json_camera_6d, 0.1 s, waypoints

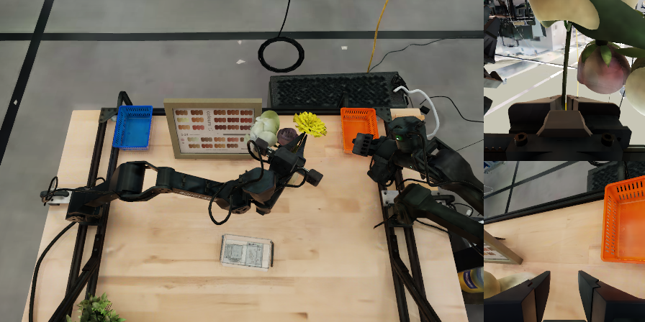R 325 -52 964, -47 -25 85, 85 12 51, 26. L 150 -56 866, 54 -81 23, -84 -51 20, 3. Camera 1047, -1 -40 -91
{"right": {"position": [0.325, -0.052, 0.964], "rotation": [0.232, -0.959, -0.160, 0.854, 0.122, 0.506], "gripper": 0.026}, "left": {"position": [0.150, -0.056, 0.866], "rotation": [0.044, 0.306, 0.951, -0.838, -0.508, 0.202], "gripper": 0.003}}

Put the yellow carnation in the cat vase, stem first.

{"right": {"position": [0.326, -0.052, 0.965], "rotation": [0.239, -0.958, -0.158, 0.855, 0.130, 0.503], "gripper": 0.026}, "left": {"position": [0.151, -0.056, 0.866], "rotation": [0.044, 0.314, 0.948, -0.838, -0.505, 0.206], "gripper": 0.020}}
